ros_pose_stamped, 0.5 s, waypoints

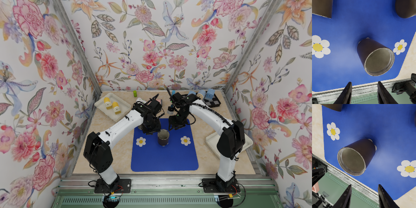R 277 -43 157, -15 34 -93, 31 -87 -38, 39. L 256 62 157, 6 -27 -96, 12 -95 27, 38. Camera -130 53 883, 64 1 -77, 0 -100 -1
right_pose: {position: {x: 0.2768, y: -0.0428, z: 0.1571}, orientation: {x: -0.967, y: -0.170, z: 0.046, w: 0.186}}
right_gripper: {position: 0.0387}
left_pose: {position: {x: 0.2560, y: 0.0623, z: 0.1569}, orientation: {x: 0.988, y: 0.065, z: 0.019, w: 0.136}}
left_gripper: {position: 0.0384}

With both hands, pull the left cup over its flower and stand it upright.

right_pose: {position: {x: 0.2761, y: -0.0447, z: 0.1595}, orientation: {x: -0.967, y: -0.170, z: 0.051, w: 0.182}}
right_gripper: {position: 0.0393}
left_pose: {position: {x: 0.2573, y: 0.0620, z: 0.1585}, orientation: {x: 0.988, y: 0.063, z: 0.023, w: 0.137}}
left_gripper: {position: 0.0390}
